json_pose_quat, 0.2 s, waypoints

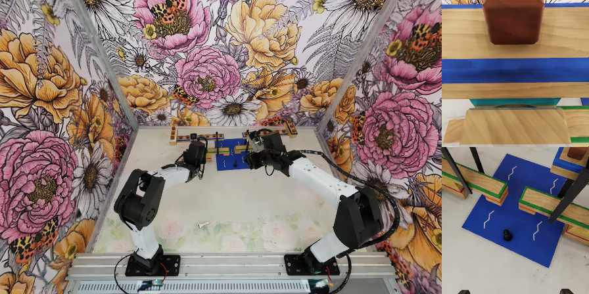R 398 -94 173, 60 37 -70, 51 -86 -2, 64. L 476 171 111, 85 7 -52, 8 -100 -2, 31. Camera -124 54 866, 64 -1 -77, -1 -100 1
{"right": {"position": [0.398, -0.094, 0.173], "rotation": [0.110, -0.892, -0.238, -0.368], "gripper": 0.064}, "left": {"position": [0.476, 0.171, 0.111], "rotation": [0.026, -0.872, -0.029, -0.488], "gripper": 0.031}}

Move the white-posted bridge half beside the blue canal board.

{"right": {"position": [0.403, -0.089, 0.187], "rotation": [0.114, -0.880, -0.231, -0.400]}, "left": {"position": [0.480, 0.161, 0.117], "rotation": [0.022, -0.862, -0.041, -0.505], "gripper": 0.000}}
